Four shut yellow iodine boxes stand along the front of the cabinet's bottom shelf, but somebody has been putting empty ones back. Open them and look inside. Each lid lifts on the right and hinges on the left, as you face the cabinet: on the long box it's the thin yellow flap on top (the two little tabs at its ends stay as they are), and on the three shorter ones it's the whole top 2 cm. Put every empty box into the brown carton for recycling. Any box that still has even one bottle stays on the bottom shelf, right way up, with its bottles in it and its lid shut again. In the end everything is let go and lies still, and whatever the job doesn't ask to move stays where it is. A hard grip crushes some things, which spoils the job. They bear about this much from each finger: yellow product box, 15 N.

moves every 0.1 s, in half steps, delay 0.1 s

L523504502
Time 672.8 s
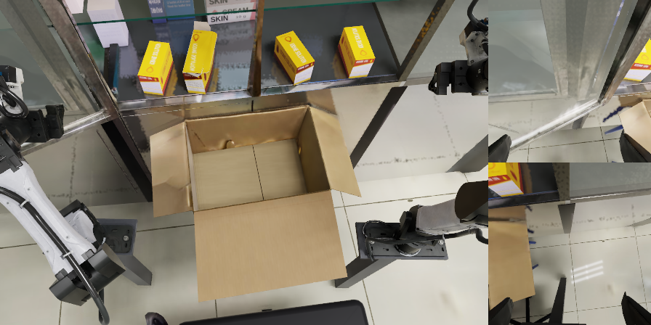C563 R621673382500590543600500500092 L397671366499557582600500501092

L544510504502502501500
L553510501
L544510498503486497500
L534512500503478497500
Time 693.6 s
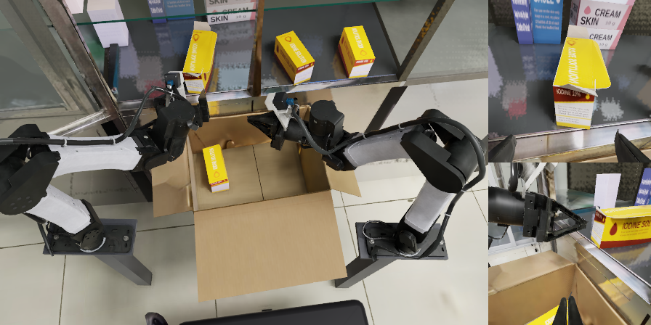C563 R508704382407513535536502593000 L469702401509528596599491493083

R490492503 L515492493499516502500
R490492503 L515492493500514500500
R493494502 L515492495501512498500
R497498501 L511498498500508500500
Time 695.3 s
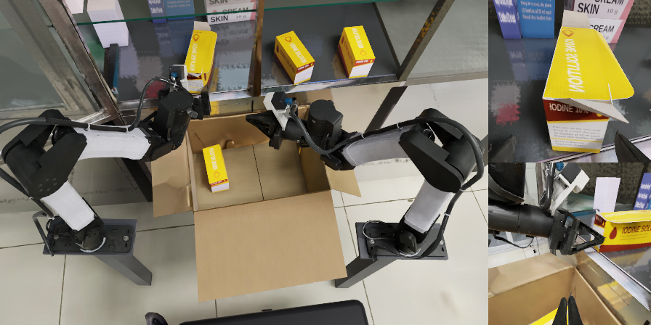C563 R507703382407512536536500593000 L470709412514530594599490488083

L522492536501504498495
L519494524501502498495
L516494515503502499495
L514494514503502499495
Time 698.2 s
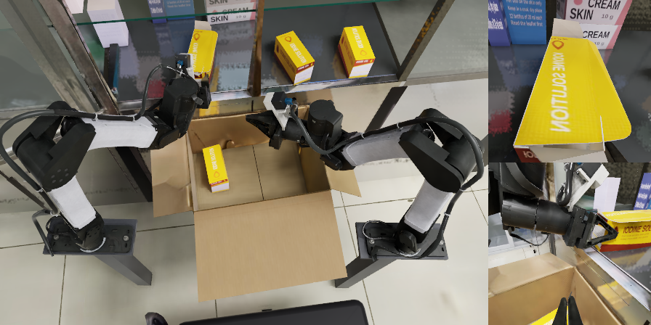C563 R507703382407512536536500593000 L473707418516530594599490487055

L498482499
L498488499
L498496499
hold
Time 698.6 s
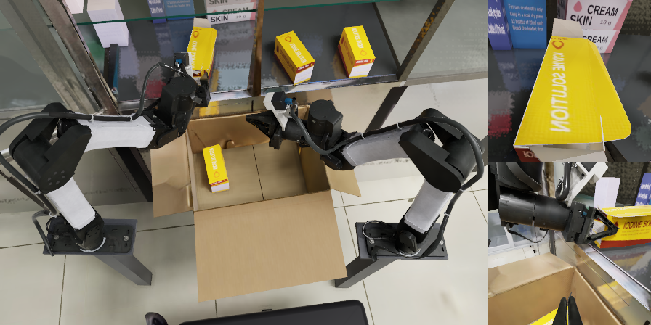C563 R507703382407512536536500593000 L473705418516529594598489486055

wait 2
L500500472
L498502444500498500500
L495506408500494500500
L493518384497492503500
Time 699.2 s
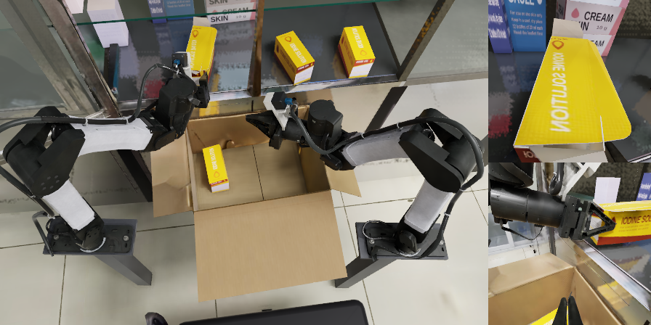C563 R507703382407512536536500593000 L473702413518527595598488485055

L484524378497488503500
L477520382498484499500
R473500509 L474522394501482498500
R445498515 L472526406501480498500
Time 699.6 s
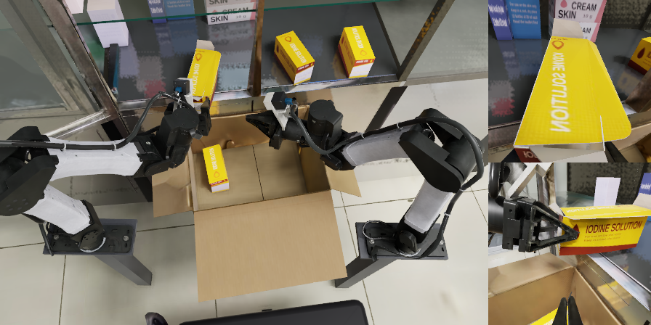C563 R506703382407511535536500593000 L475702393519529594598489483055

R435498518 L470534428501482498500
R443502519 L471536446503482499500
R470504516 L473530470503484499500
R489504513497506497500 L476524484502488501500
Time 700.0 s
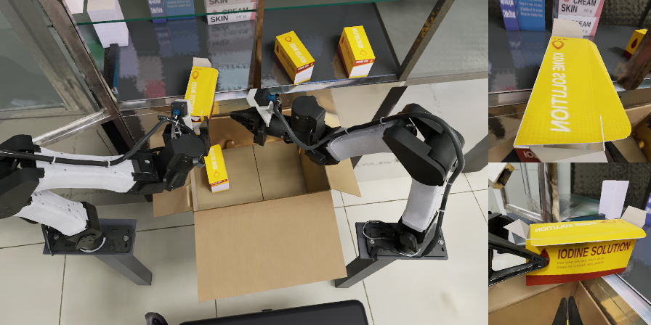C563 R496703384406510534534500594000 L475704382516529594598488487055

R499504508 L477522493501490503500
R500502506 L481522493500492504500
R499500504 L483522494500494506500
L484522492500494506500
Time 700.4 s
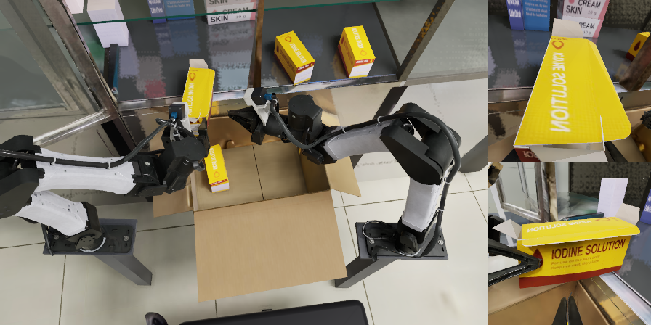C563 R496703385407512535535500594000 L473704381514528595598486489055

L488518493500496504500
L493512497
L496508499
hold
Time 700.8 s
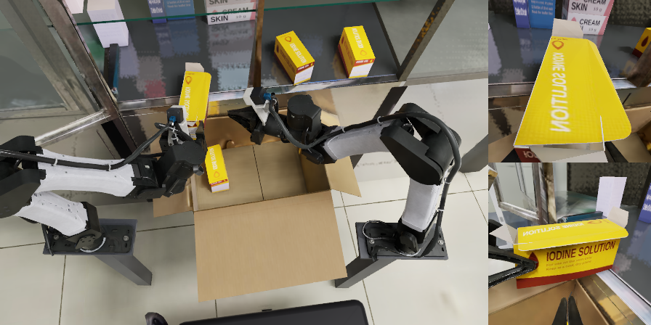C563 R496704385407512536536500593000 L471706380512528595599489491055

hold
hold
L502504501
L502504501
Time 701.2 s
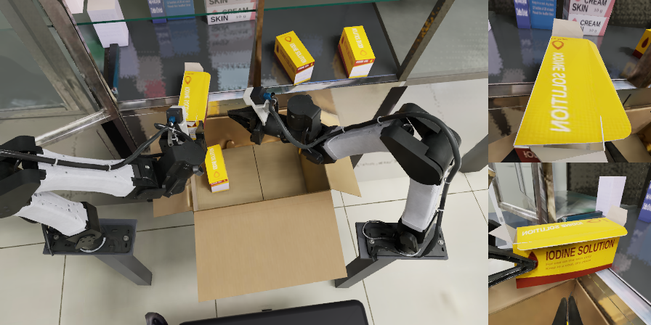C563 R496704385407512536536501593000 L471706380512528595599488491055

hold
hold
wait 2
R481498504
R462498509
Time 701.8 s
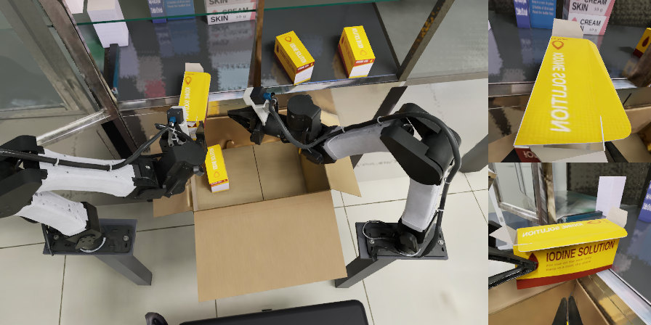C563 R495703385407512536536501593000 L471707380511528595599488492055

R446502512500498500500
R444514513
R445516515
R445512515
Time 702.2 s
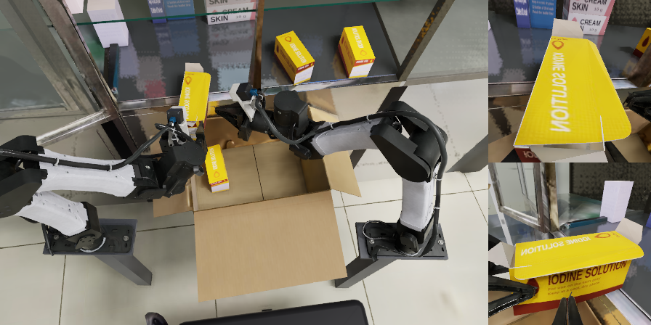C563 R486702387407511534535500594000 L471707380511528595599488492055

R461494513499500497500
R476478508498502495500
R483456506495502485500
R483438504495502481500
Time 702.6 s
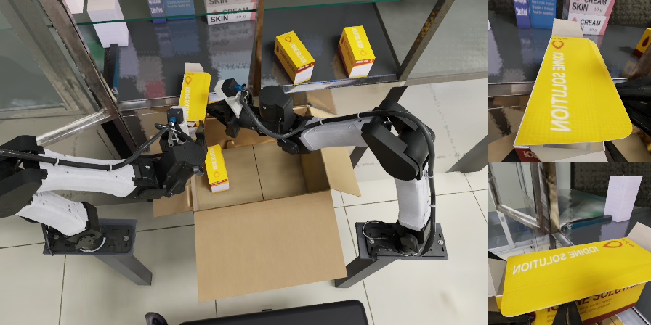C563 R480702389408518534535502594000 L471707380511528595599489492055

R476412501498500482500 L504498500
R467394498502498484500 L507498498
R454386497505496487500 L510498497
R441388497506496490500 L512500496496506499500
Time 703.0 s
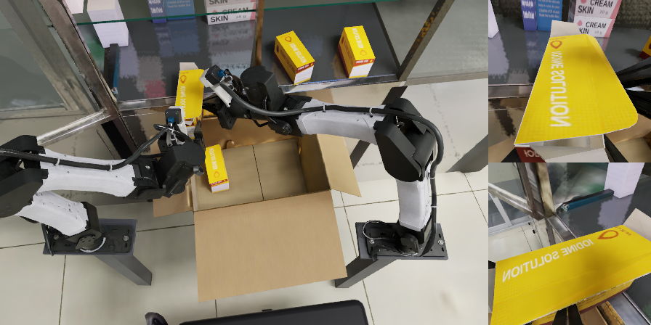C563 R477698390414539533538505593000 L470707381509527596599489494055

R455412495505496487500 L510498497
R477452504501498481500 L502496501
R484474513501500481500 L499494502
R479472516502500488500 L499494502
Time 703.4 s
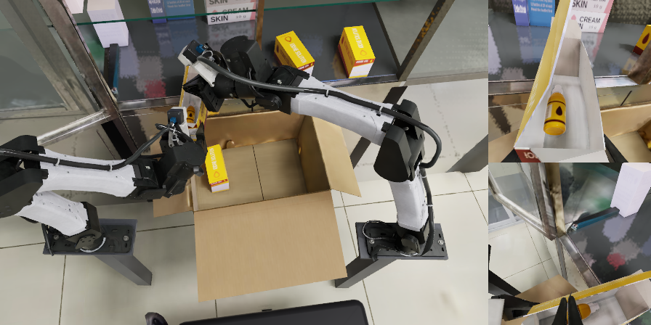C563 R471681388417547530535503593000 L472708380512529595599489491055

R465490514505498493500 L499492502
R454510513504498495500 L499492502
R465526508504498495500 L499494502
R481530505 L497494501
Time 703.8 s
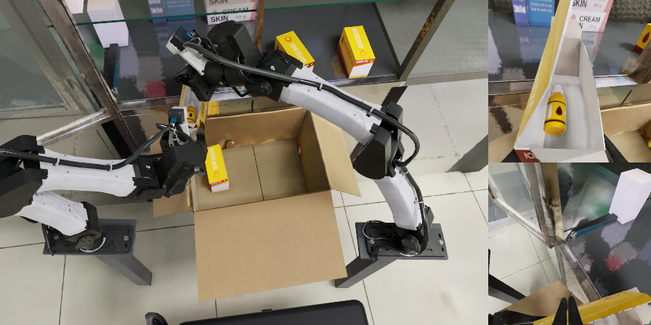C563 R466676390418549530536502593000 L472708380512529595599489491055

R493520506 L497494501
R498512506 L497494501
R496512505 L497494501
R496514505 L497496501
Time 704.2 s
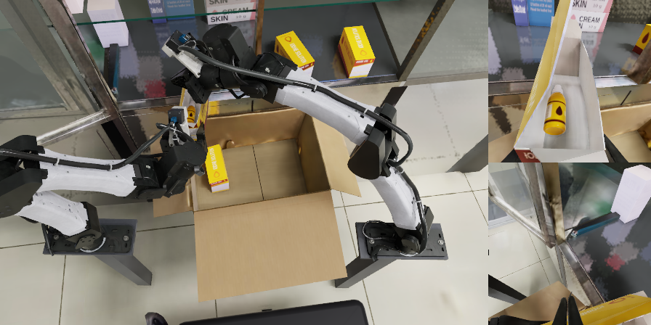C563 R464677390418549530536502593000 L472707380512529595599489491055

R496514505 L497496501
R496512505 L497498501
R499506504 L497498501
hold
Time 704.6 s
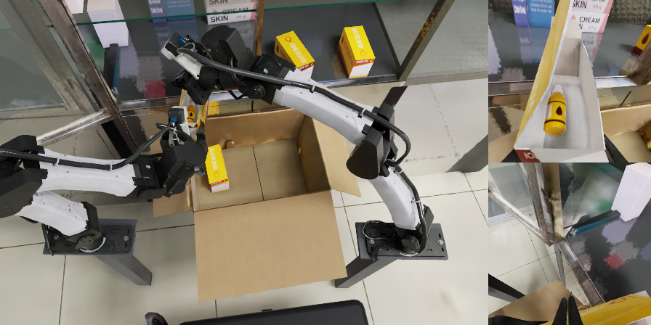C563 R464679390419550530535501594000 L472707380512529595599489491055

hold
hold
hold
hold
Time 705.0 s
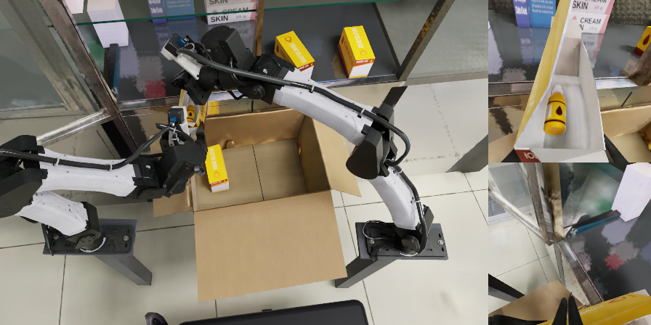C563 R464679390419550530535500594000 L472707380511529595599489491055

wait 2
R509508499
R518516498
R537530493
R552516488
R562512489
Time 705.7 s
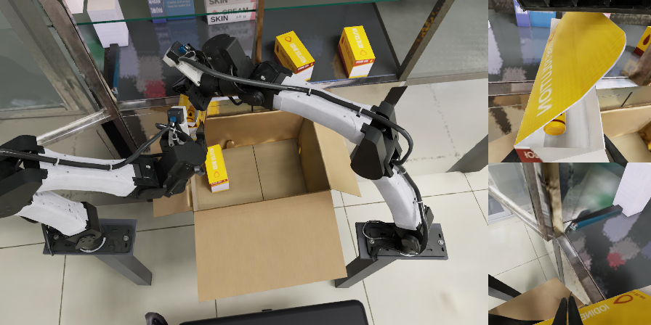C563 R465686390419551530535500594000 L472707380511529595599489492055

R564510495
R557518496
R549526495
R536528495
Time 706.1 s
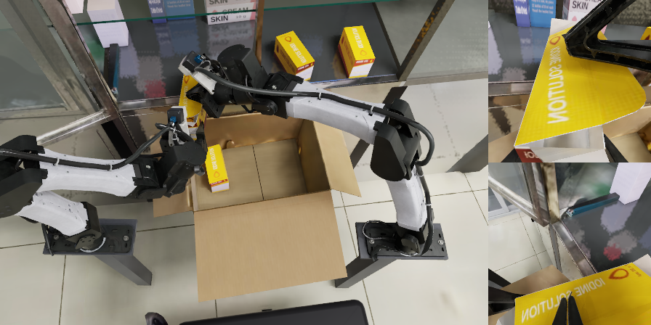C563 R472691390419550531536499593000 L472707380511528595599488492055

R527526496
R521516495
R519510496
R519508495
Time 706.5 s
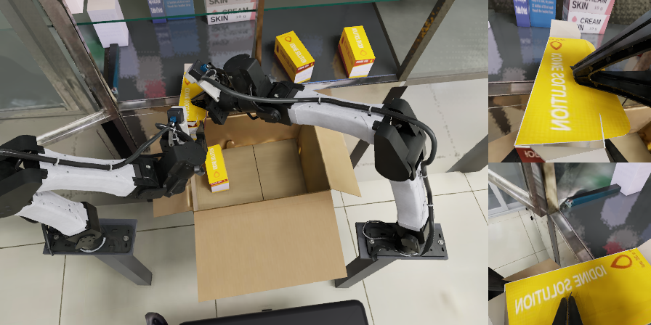C563 R474697389419549531536499593000 L472707380511528595599488492055

R519508496
R519508496
R519508496
R519508496
R519506496
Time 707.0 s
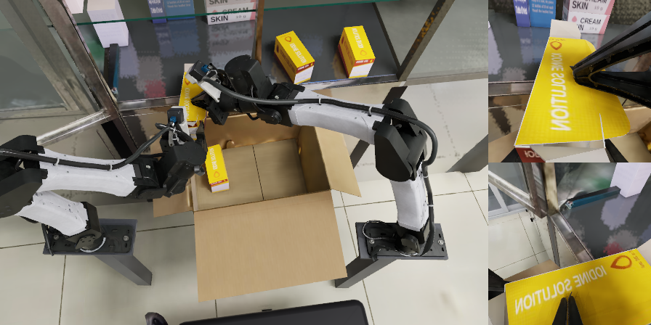C563 R474697389418548531535499593000 L472707380511528595599489492055

R516506498
R511506498
R507506498
R504506500
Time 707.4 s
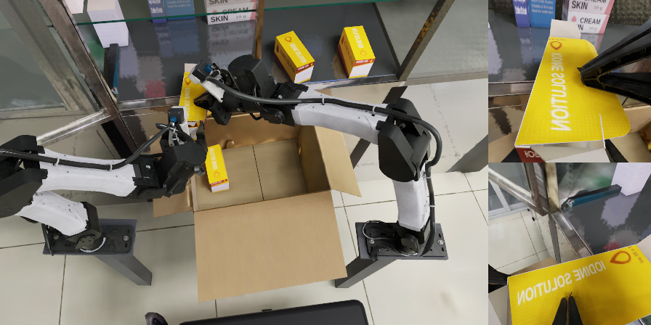C563 R475697389418549530535500594000 L472707380512528595599489491055

R503506499
R502506501
R502506501
R502506501
R502506501
R502506501
R502506501
R500506500
R500506500
R500504500
R500504500
R500504500
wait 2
R519488495
R538472491499500502500
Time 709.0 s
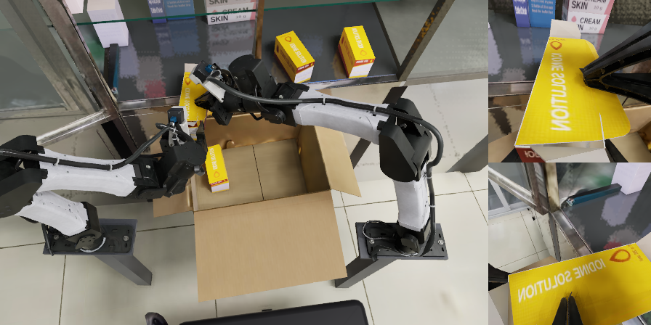C563 R476697389418549530535500594000 L472707380512529595599489491055

R579468479502502507514
R608468471506502513506
R622468493511516517510 L498490521
R618446517517526524507 L501482541
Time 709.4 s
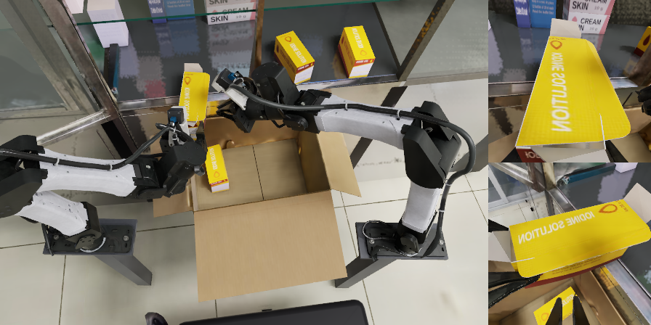C563 R492701385421553531538501593008 L471707380511528595599489492055

R613440546520540525521 L507484567499506502500
R615448563520548525516 L513492582499510504500
R618458573519556522523 L520508587496516509500
R621464576517558522516 L525516587493520512500
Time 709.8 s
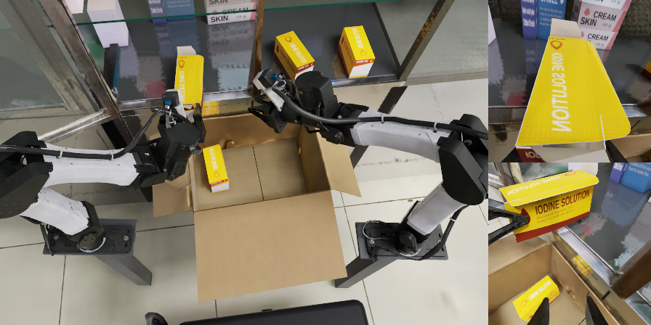C563 R513700391425543550554497584033 L469703392507525597599484496055

R623460577517560524524 L528514588494522510500
R624458578517560524517 L530510589495522509500
R618458573517556524521 L530510584495522507500
R611456568519554522513 L531510581495522507500
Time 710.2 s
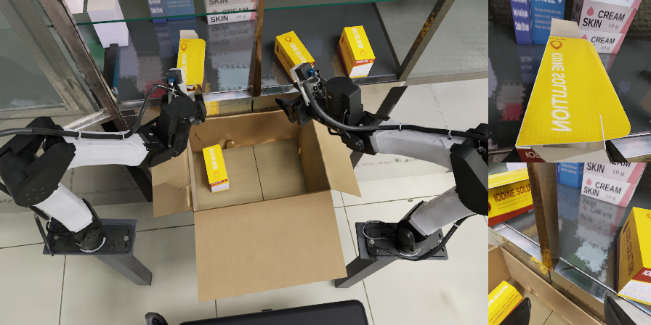C563 R535702402442536573577496564064 L469704407508526596599487495055

R586456554516542519512 L528518560496520505500
R565456542515534516506 L527524542497518503500
R534450528515520516500 L524522520497516503500
R513448516513512516500 L522514510497514503500
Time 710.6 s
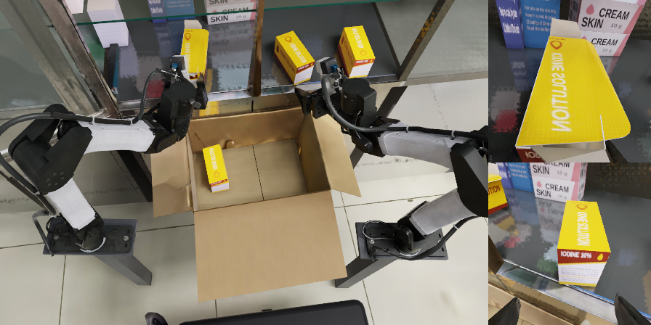C563 R549703409457531585589496546079 L470706417511527596599488492055

R502450511512506513500 L519504505497512501500
R498450510512504513500 L517502506497512501500
R497450507512504513500 L517502506499510502527
R497450507512504513500 L515502506499510502527
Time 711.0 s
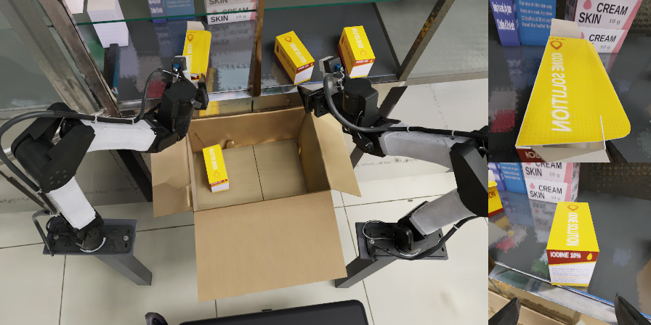C563 R551702410459530586590497544079 L471707417513528595599488491061

R497458507509504510500 L512506502497508503514
R496468505507502509500 L508510501497506503500
R494474504504500506500 L504508500
R492480503 L502508501
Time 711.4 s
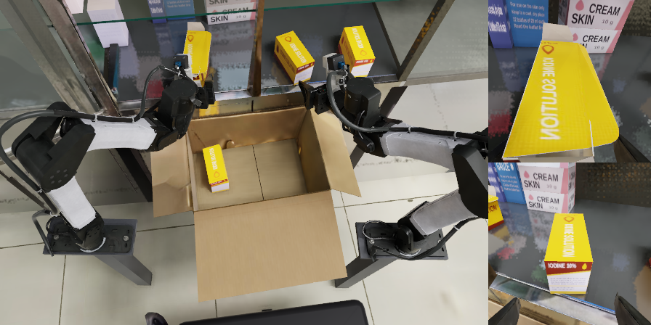C563 R551699410460526588591499542079 L473706418516528595598488487081

R493484502 L498504499
R496494500
hold
hold
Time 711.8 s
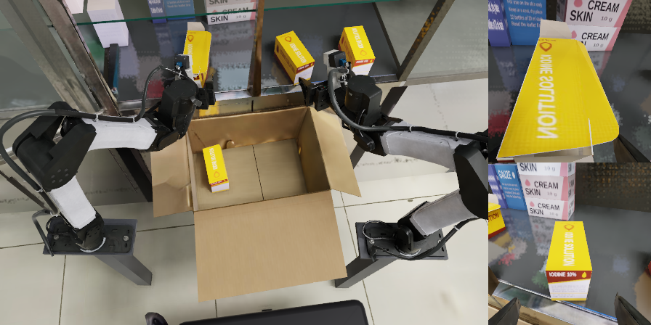C563 R551696411459524588591500542079 L473707418517528594598488486081

hold
R490510520 L494498476
R483516539 L493494452
R474524550 L486490424
R477534553 L481484405
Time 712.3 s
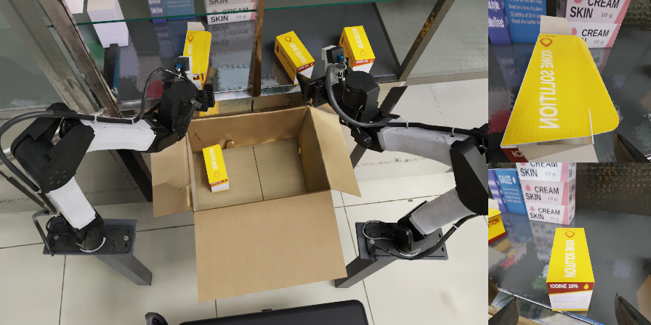C563 R549695414459522588591500542079 L473707415517530594598490485081

R483526551 L473468391495506502500
R485518546 L467460385488514508500
R490516531501498498495 L469438385486526508505
R495518518499498497495 L476430388484534509505
